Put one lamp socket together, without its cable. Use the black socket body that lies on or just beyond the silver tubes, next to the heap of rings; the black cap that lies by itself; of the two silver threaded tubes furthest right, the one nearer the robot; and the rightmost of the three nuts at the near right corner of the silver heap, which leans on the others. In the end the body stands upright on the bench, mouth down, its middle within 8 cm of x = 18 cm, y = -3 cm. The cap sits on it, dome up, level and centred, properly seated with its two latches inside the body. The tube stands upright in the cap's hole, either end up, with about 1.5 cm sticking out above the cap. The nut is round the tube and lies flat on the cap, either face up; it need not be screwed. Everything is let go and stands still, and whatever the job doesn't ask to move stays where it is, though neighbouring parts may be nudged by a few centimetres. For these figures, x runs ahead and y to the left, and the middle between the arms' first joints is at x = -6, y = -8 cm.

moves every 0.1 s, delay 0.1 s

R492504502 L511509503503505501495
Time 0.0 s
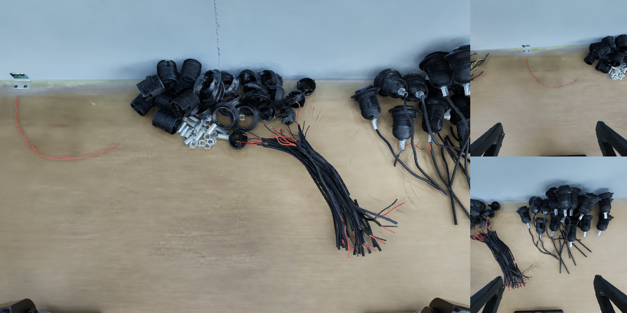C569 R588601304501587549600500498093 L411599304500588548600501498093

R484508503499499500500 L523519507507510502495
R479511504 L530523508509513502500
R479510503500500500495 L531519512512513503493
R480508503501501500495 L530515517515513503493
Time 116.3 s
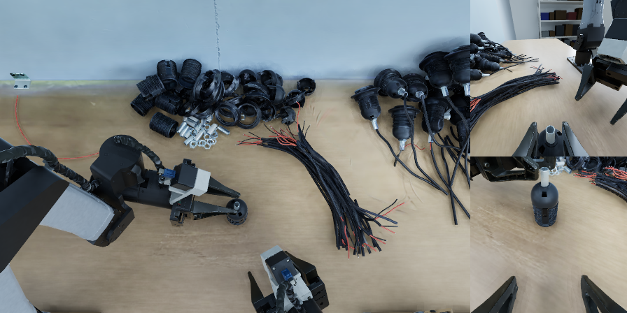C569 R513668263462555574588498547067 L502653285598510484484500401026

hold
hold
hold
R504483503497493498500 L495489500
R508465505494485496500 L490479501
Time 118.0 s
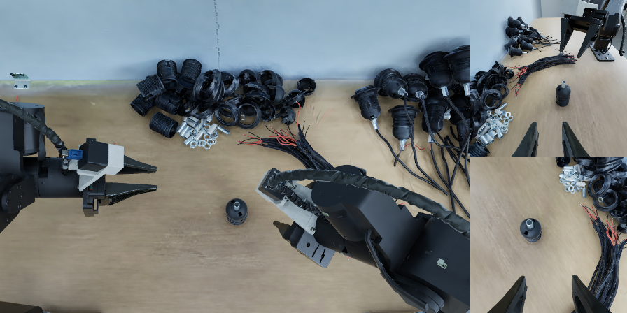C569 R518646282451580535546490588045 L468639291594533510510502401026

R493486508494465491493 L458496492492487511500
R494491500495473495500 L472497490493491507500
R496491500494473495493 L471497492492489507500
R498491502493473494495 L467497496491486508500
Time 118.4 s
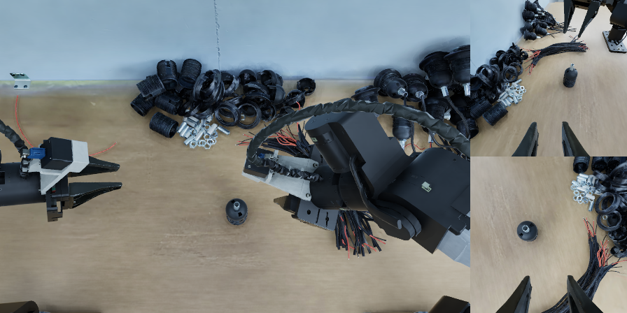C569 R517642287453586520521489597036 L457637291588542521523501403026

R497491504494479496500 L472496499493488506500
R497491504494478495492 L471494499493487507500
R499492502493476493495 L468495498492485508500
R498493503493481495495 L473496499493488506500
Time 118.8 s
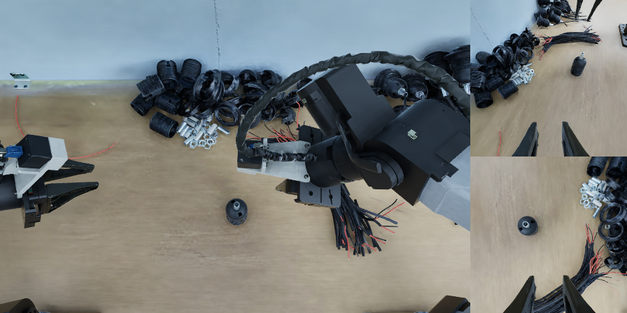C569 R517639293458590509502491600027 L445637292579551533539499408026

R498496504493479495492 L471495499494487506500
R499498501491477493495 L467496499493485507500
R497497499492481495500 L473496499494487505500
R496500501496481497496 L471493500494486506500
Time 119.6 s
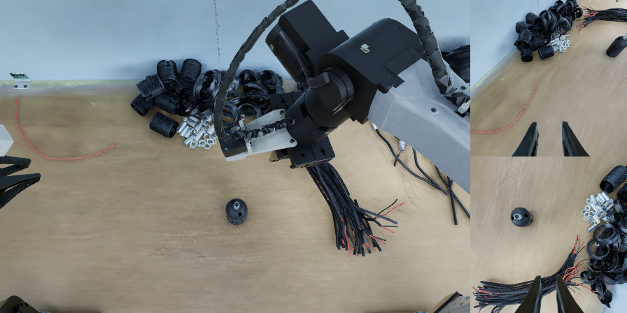C569 R514638301467594498468491594017 L426634293557566549563503423026

R487511508510478499500 L500498498496498498500
R482514511512476500500 L501497499497499497500
R479516513514475500500 L501497499498499497500
R478519513514475500500 L501496499498499497500
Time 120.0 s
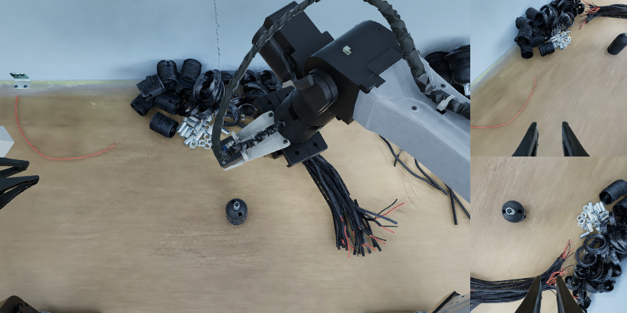C569 R510640305468595504449480584017 L426635292557567549564502423026

R478522512514475499500 L501496500498499497500
R479523512514475499500 L501496500498499497500
R479523513514475499500 L501496500498499497500
R479522513514475499500 L501496500498499497500
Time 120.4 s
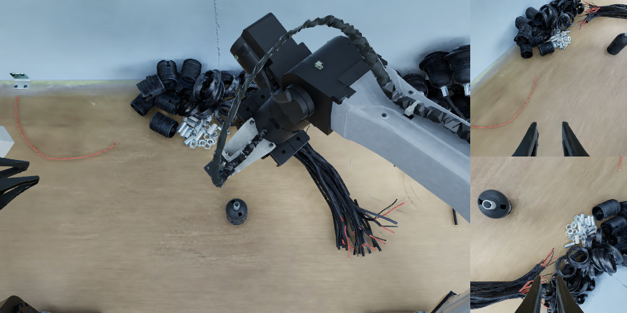C569 R504645309468594511432469566017 L426635292557567549564502423026

R478522513515474499500 L501496500498499497500
R477522513515474499500 L501496500498499497500
R478523512515474499500 L501496500498499497500
R478524513515475499500 L501496500499499497500
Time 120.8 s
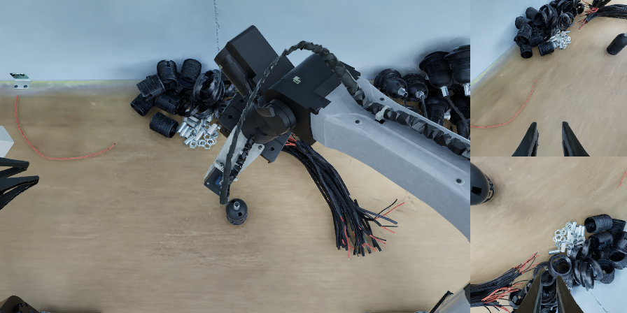C569 R498650313466592518418461543017 L426634292557567548564502423026

R480526512510481499500 L501498500499499497500
R482527511506487500500
R485525508503491500500
R490518504501494500500 L501498501
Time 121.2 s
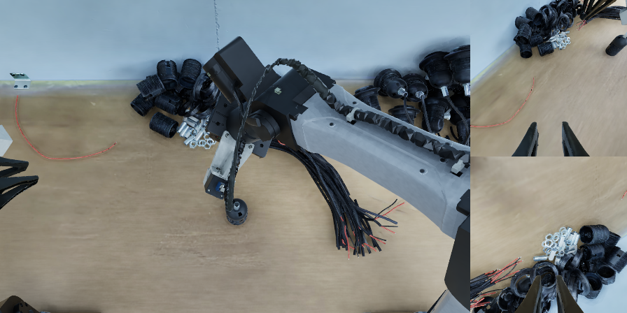C569 R494656318464591522413459527017 L426634292557567548564501423026

R492516502500496500500 L501498501
R493516500499497500500 L501498501
R493518500498497500500 L501498501
R493519499497497500500 L501498501
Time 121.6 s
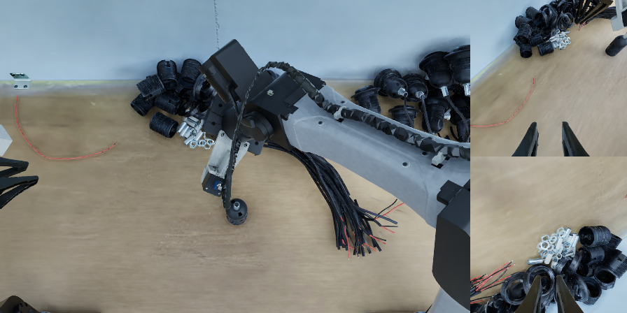C569 R492658319463590523413458525017 L426634292557567548564500423026

R494518499497498500500 L501498501
R493516499497498500500 L501498501
R493515499498498501500 L501498501
R494512498498498501500 L502498501
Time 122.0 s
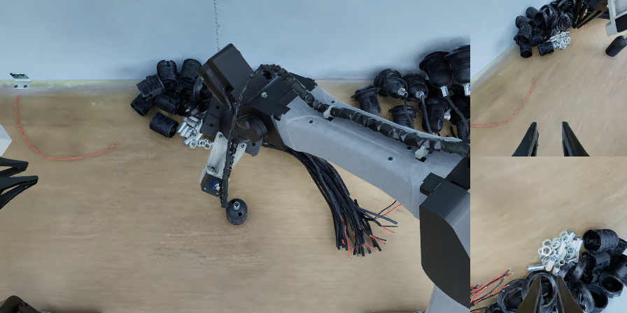C569 R491662320464590523412459525017 L426634292557567548565500424026

R494510498498498501500 L501498500
R496509496497498500500
R497510495497498500500
R497510495497498500500
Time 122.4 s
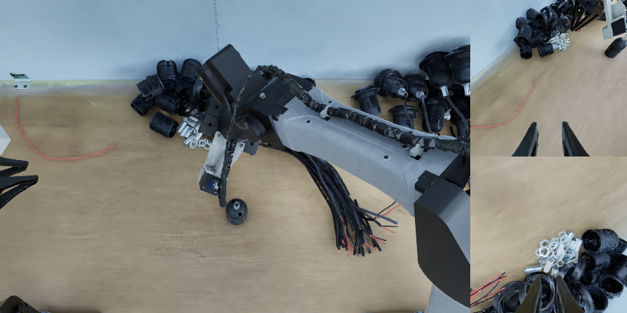C569 R491662321463590523413458524017 L426634292558566548565499424026

R497509495497498500500
R497509495497498500500
R497509495497498500500
R497509495497498500500
R497509495497498500500
R497509494497498500500
R498508495497498500500
R498506495497498500500
R498504496498498500500
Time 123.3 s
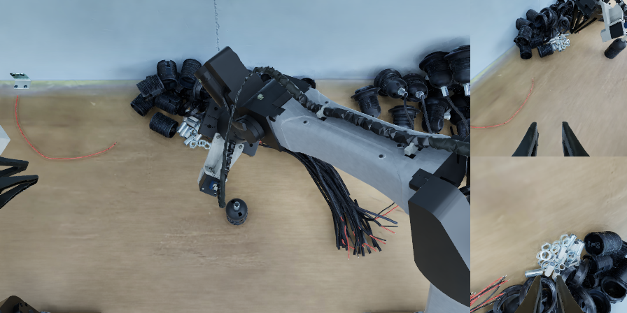C569 R491664321464590523412458524017 L426634292558566548565499424026

R498504496
R498503496
R498503496
R498503496
R498503496
R498503496
R498503496
R498502497
R499501497
hold
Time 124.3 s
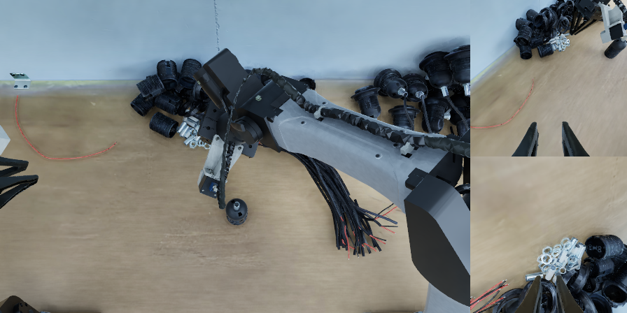C569 R490665320464591522412459524017 L426634292558566548565499424026

hold
hold
R499503499
R498507500
R497509500
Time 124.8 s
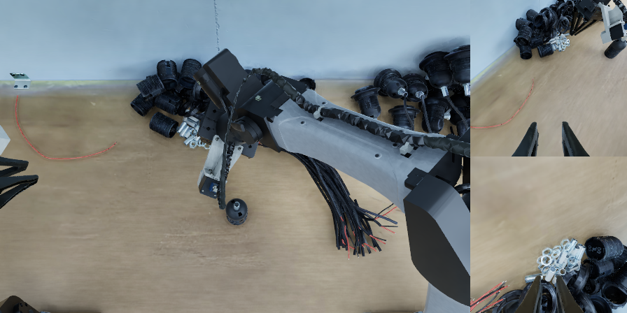C569 R490665320463591521412459524017 L426634292558566548565499424026

R496510501
R497506501
R497506502
R497506503
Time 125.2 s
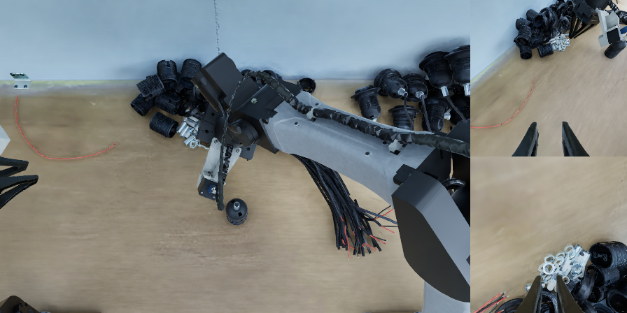C569 R489668320464591520412459523017 L426634292558566548565499424026

R497507503
R498506502
R498503501
R498500501
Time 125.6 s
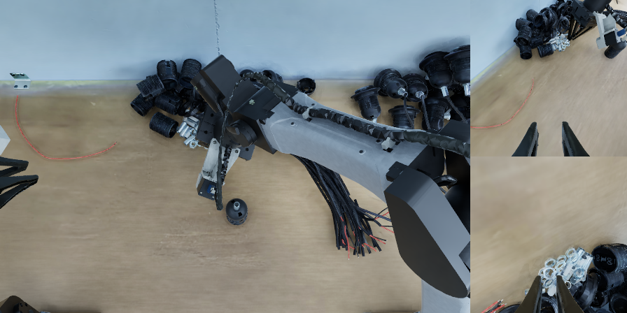C569 R489669320464591520412460523017 L426634292558566548565499424026

hold
hold
hold
R499501501
R499503502
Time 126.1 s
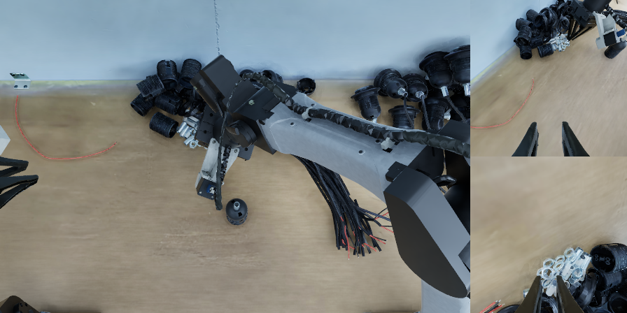C569 R488669320463591521412459523017 L426634292558566548565499424026

R499505502
R499506502
R500504502
hold
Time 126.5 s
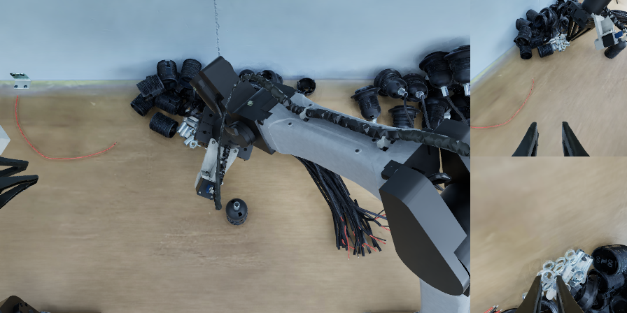C569 R488671321463591520412459523017 L426634292558566548565499424026

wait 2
R499501501
R499502502
R499503502
R499504502
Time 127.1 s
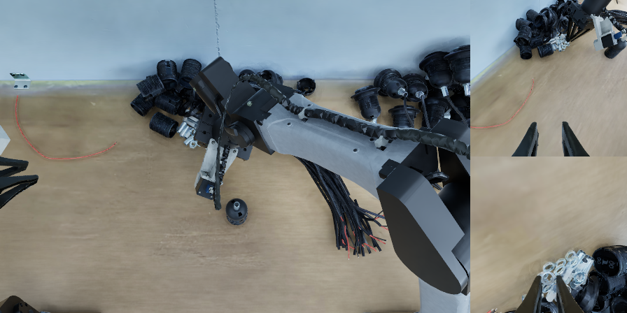C569 R488671321463591520412459523017 L426634292558566548565499424026

R499502502
R499502502
R499502502
R499501502
R499501502
R499502502
R499501502
R499501502
R499501502
R499502502
R499501502
R499501502
R499502502
R499501502
R499501502
R499502502
R499502502
R499501502
R499501502
R499501502
R499501502
R499501502
R499501502
R499501502
hold
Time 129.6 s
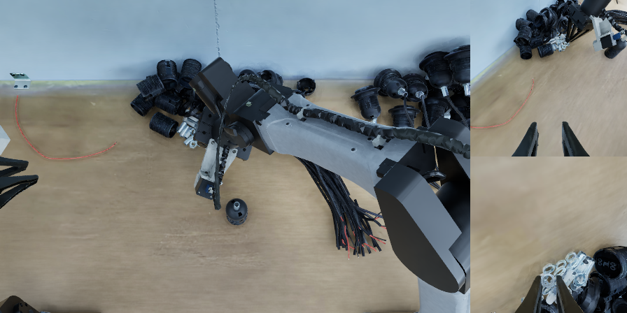C569 R488672321463591521412459523017 L426634292558566548565499424026

hold
hold
hold
R501502500
R501502500
R501502500
R501502500
R501502500
R501502500
R500502500
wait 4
R501502500
hold
hold
hold
R500502499500500500495
R500502499500500500495
R500502500500500500495
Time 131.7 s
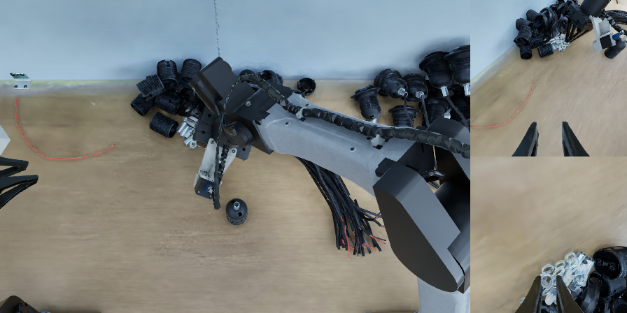C569 R487672321463591520412459523016 L426634292558566548565499424026

R501502500500500500506
hold
R501502499
hold
R500502499
R500502499
R501502500
R501502500
R501502500
R500502499
R500502499
R500502499
R501502500
hold
R500502499
R500501499500500500514
R500499500
R502498500499500500496
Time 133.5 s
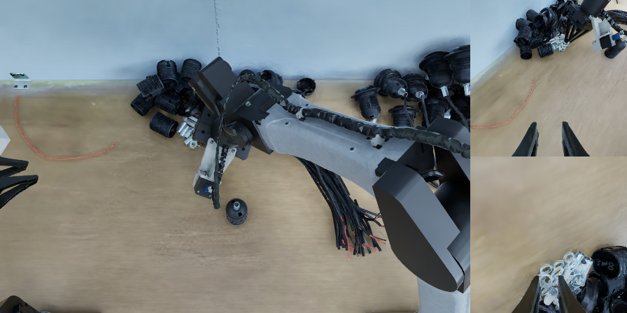C569 R487671321462590521412457523024 L426634292558566548565499424026

R507499498499501498491
R506496498501502500494
R506494499503504502500
R505494499503503502500
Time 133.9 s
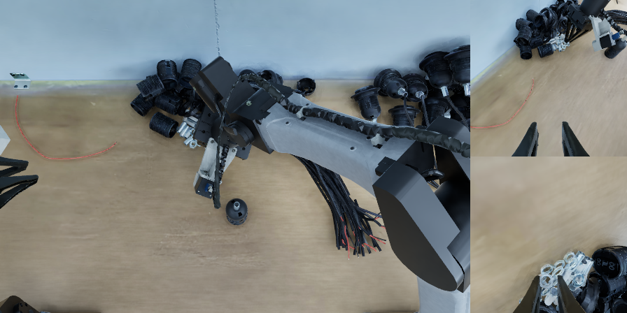C569 R487672321461590521413457523018 L426634292558566548565499424026

R505494499502503501500
R505494499
R505494499
R505494499
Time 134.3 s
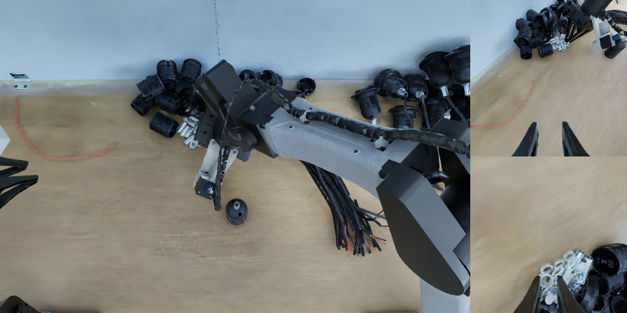C569 R487672321460589522414455524018 L426634292558566548565499424026

R505494499
R505494499
R505494499
R504494498
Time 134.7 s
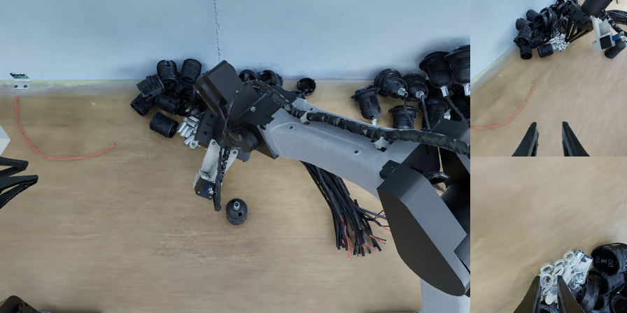C569 R487672321460589523414455524018 L426634292558566548565499424026

R504494498
R503494498
R502494499
R502494498
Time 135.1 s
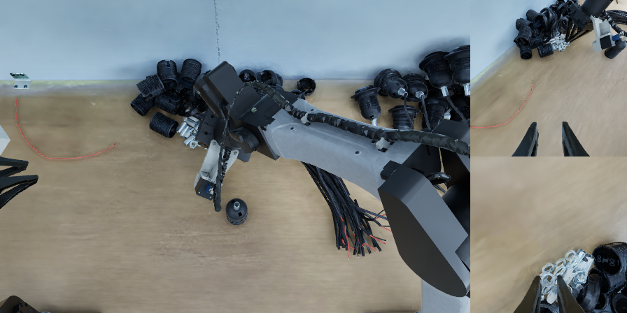C569 R488672321460589524414455525018 L426634292558566548565499424026

R502494499
R502494499
R502494498
R502494498
R502494498
R503493498
R503493498
R503493499
R502493499
R502493498
R502493498
R502493498
R502492499
R501492499
R501493499
R501493499
R501493499
R501492499
R501492499
R501493499
R500493500
R499493500
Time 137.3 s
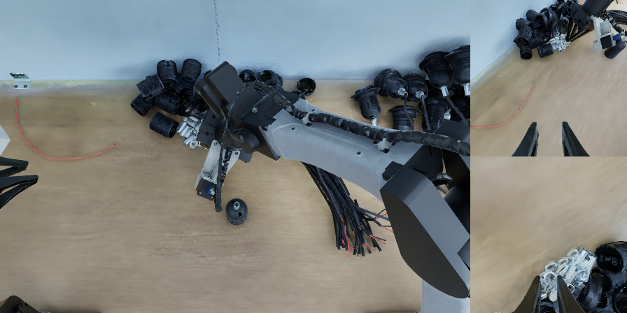C569 R489672321462589524414456525018 L426634292558566548565499424026

R499493500
R499493501
R498493501
R498494501
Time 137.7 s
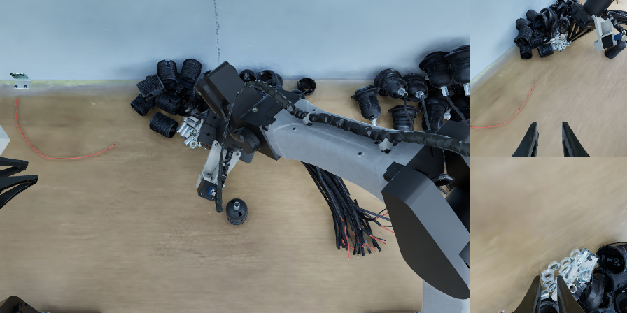C569 R489672321462590523413457525018 L426634292558566548565499424026

R497494501
R498494502
R497493502
R497494502
R497494502
R498493502
R498494502
R497494502
R497494502
R497494502
R497494502
R497494502
R497494502
R498494502
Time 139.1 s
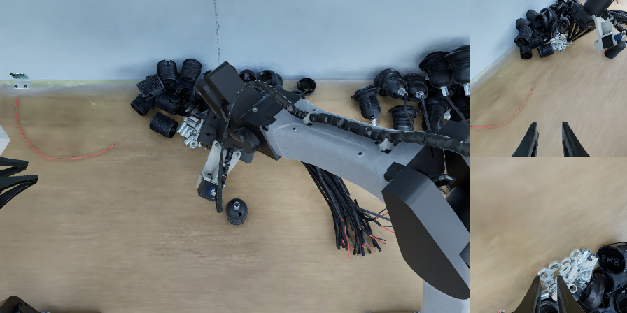C569 R489671321462590523413457525018 L426634292558566548565499424026

R498495502
R498497501
R498498501
R498498501
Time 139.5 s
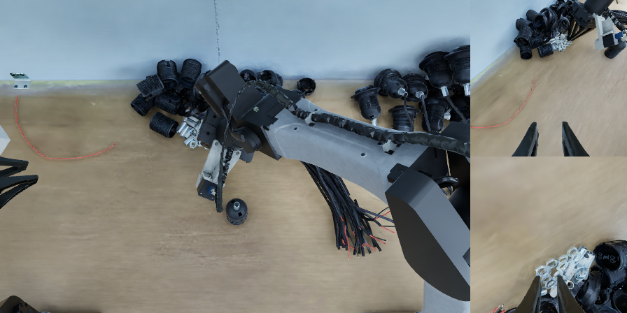C569 R489670321462589523413457525018 L426634292558566548565499424026

R498498501
R501488499
R503477497
R505474495499504503500
R505477495497508504500
R503488496494515506500
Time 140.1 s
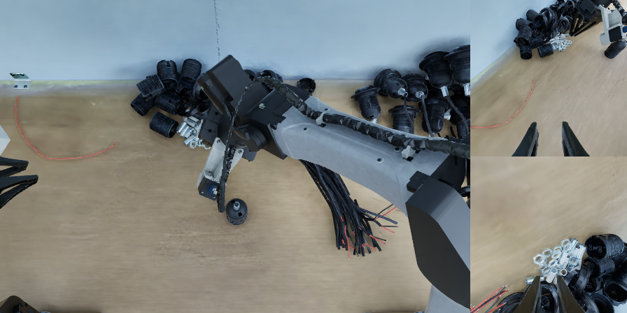C569 R490663320460588525415454527018 L426634292558566548565499424026

R504499496491519506500
R504505496489522507500
R503505496488524508500
R502501498489525509500
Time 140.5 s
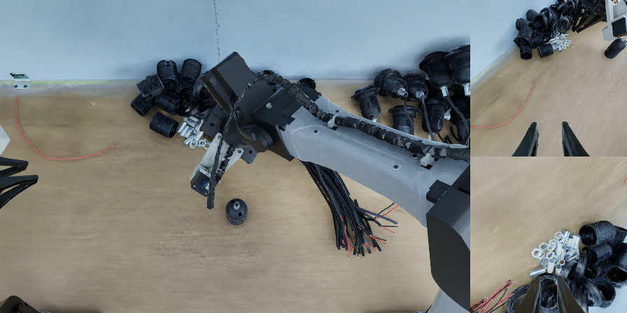C569 R491662319460588525423453543018 L426634292558566548565499424026

R500499499490526510500
R499498500491526510500
R499498500491526510500
R500499501491526510500
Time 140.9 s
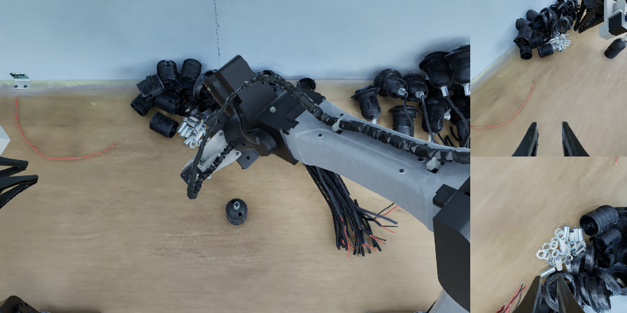C569 R493662318460588526442453567018 L426634292558566548565499424026

R500499501491526511500
R499499501491526511500
R499498501492526511500
R498498502492526511500
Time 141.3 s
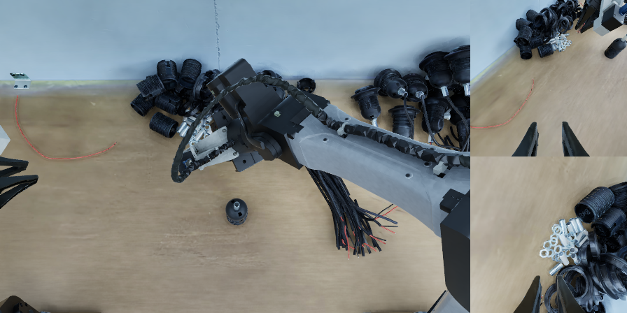C569 R494662317460587528465457583018 L426634292558566548565499424026

R498498501492526510500
R497498501492526511500
R496498500492526511500
R496499500492526511500
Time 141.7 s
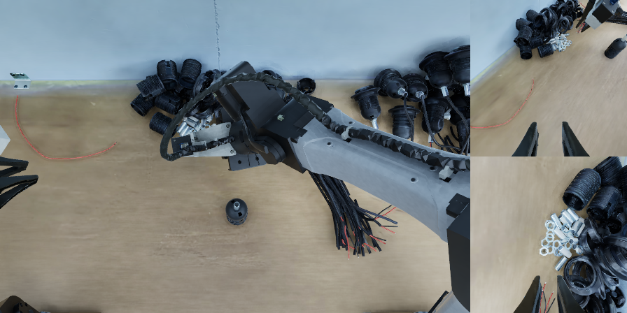C569 R495662316460587531490463592018 L426634292558566548565499424026

R495498500492526511500
R496498501492526511500
R496499501492526511500
R496499501492526511500
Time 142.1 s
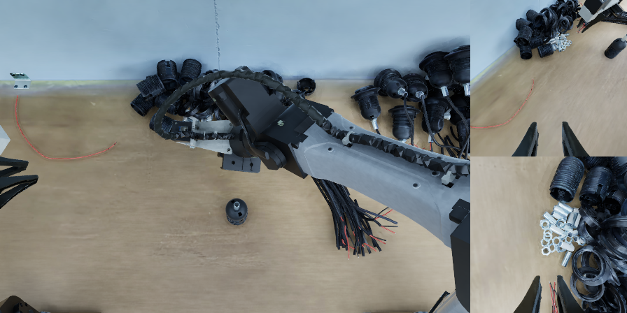C569 R495662315462586533516471594018 L426634292558566548565499424026

R495499501492525511500
R495499501492525511500
R495499502493525511500
R495504502493525511500
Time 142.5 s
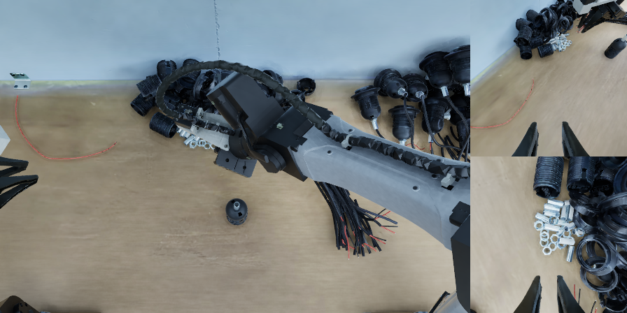C569 R495662315463586534541482590018 L426634292558566548565499424026

R494507503493524510500
R494507504495519508500
R492508505497516507500
R492511506497513506500
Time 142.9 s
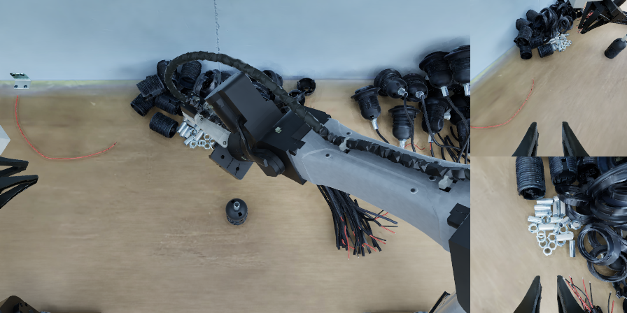C569 R494662314463586535557491581018 L426634292558566548565499424026

R492514506497513505500
R493518506496512505500
R494520505496510503500
R494518504497507502500
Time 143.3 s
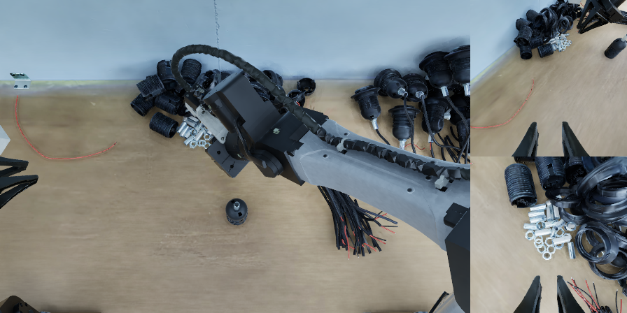C569 R493663315463585537567497574018 L426634292558566548565499424026

R495515503499504501500
R495513503
R495512503
R496513502
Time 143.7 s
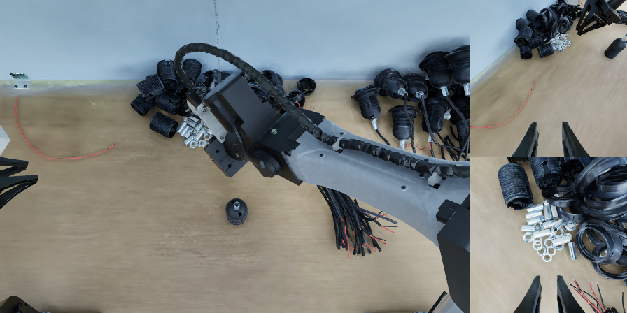C569 R493664316463585537570499571018 L426634292558566548565499424026

R496513502
R496514501
R496513501
R496513501
R497513502
R497514502
R497513502
R497514502
R496516503
R495519504
R494521505
R493523505
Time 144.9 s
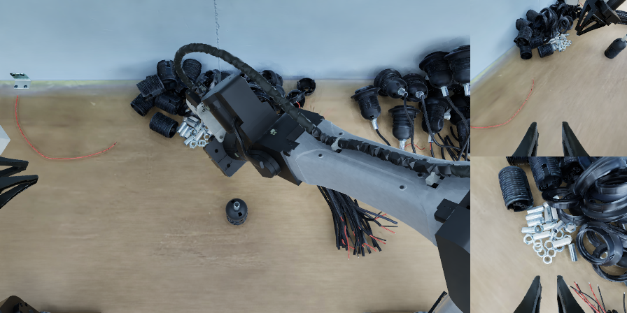C569 R492665316463585538570499571018 L426634292558566548565499424026

R493522506
R493517505
R494513505
R494511504
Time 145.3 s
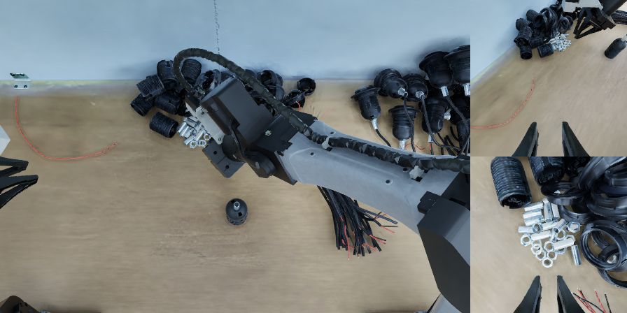C569 R492667316464586537570499571018 L426634292558566548565499424026

R494511504
R495511504
R495511504
R495511504
R495511504
R495511504
R495511503
R495511503
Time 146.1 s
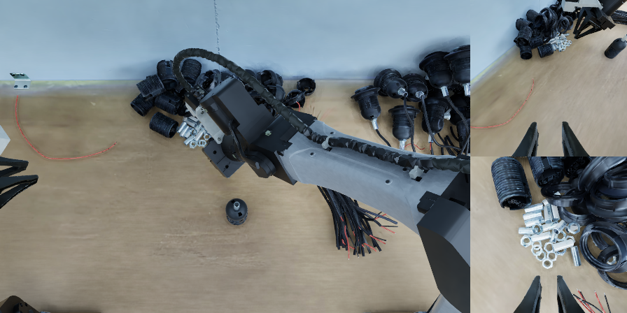C569 R492668317463585537570499571018 L426634292558566548565499424026

R496510503
R496507503
R496507503
R496507502
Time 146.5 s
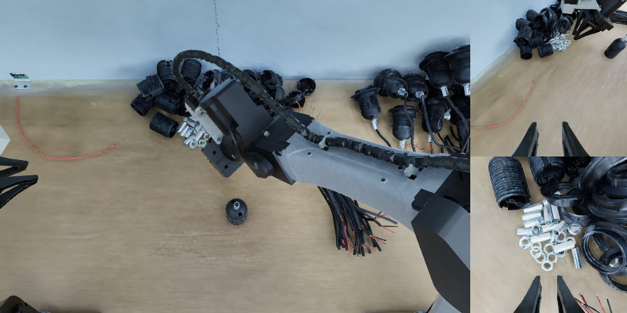C569 R492668317463585537570499571018 L426634292558566548565499424026

R496507502
R496507502
R496507502
R496507502
R497506502
R497502502
R498499502
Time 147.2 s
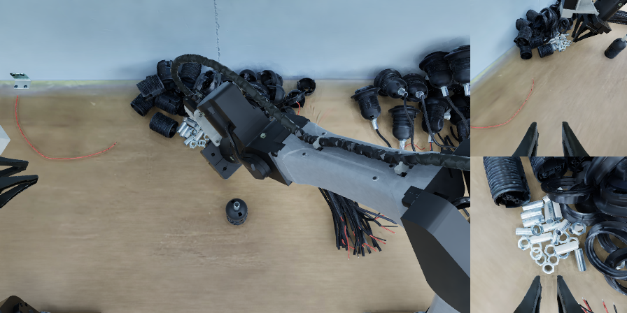C569 R491671317464586537570499571018 L426634292558566548565499424026

R498498502
R498498502
R499498501
R499498501
R499498501
R499498501
R499498501
R499498501
R499498501
R499498501
R499499501
R498500502
R497502503
R496504504
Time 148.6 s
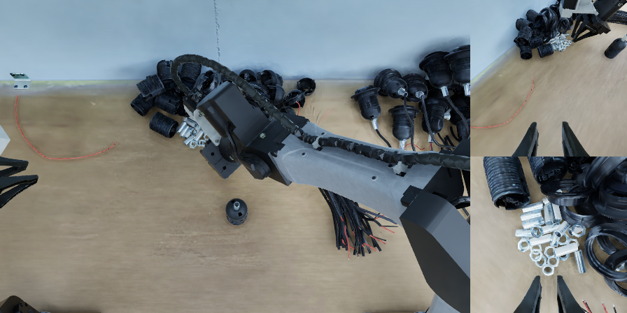C569 R491670317464585538570498571018 L426634292558566548565499424026

R496507504
R498506502
R499503501
hold
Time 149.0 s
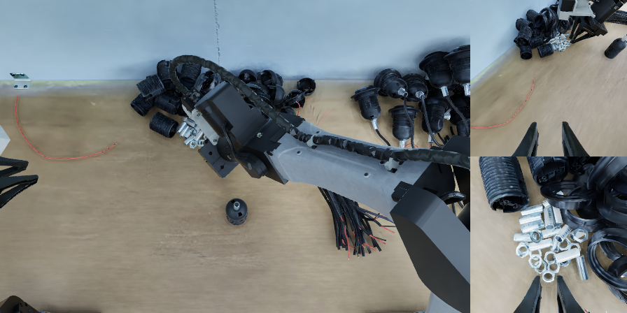C569 R490672318464585538570498571018 L426634292558566548565499424026

hold
R499502501
R498503502
R498505503
R498506503
R499505502
